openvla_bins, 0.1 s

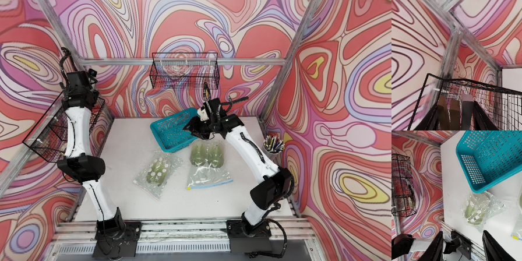R -31 3 746, -71 16 69, 67 47 58, 46. L -550 -188 780, -61 -29 74, 70 24 68, 37. Camera 897, 0 -64 -77

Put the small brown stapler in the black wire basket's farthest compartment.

128 128 128 128 128 128 127 129 129 129 127 129 128 0
